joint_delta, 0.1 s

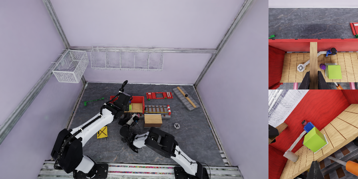R joints 66 140 74 64 64 47, 354 110 89, 100 2 -1, 1 -71 -71, 0. L joints -32 90 68 -28 -22 -24, 389 139 174, 70 1 -71, 2 -100 0, 12. Camera -51 50 859, 64 1 -77, 3 -100 1

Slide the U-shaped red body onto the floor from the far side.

R500500500500500500501 L499498498505491495488
